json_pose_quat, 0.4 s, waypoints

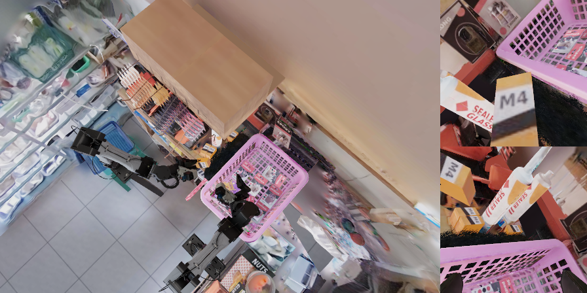R 303 -176 220, 52 80 -29, 78 -31 55, 81. L 265 -21 191, 88 -42 -23, -47 -68 -56, 21. Camera 120 -297 1501, 20 19 -96, 70 -71 0
{"right": {"position": [0.303, -0.176, 0.220], "rotation": [0.113, -0.559, -0.578, -0.584], "gripper": 0.081}, "left": {"position": [0.265, -0.021, 0.191], "rotation": [0.052, -0.677, 0.396, -0.618], "gripper": 0.021}}

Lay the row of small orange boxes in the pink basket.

{"right": {"position": [0.270, -0.149, 0.235], "rotation": [0.046, -0.307, -0.722, -0.618], "gripper": 0.082}, "left": {"position": [0.257, -0.053, 0.215], "rotation": [0.074, -0.438, 0.622, -0.645], "gripper": 0.015}}
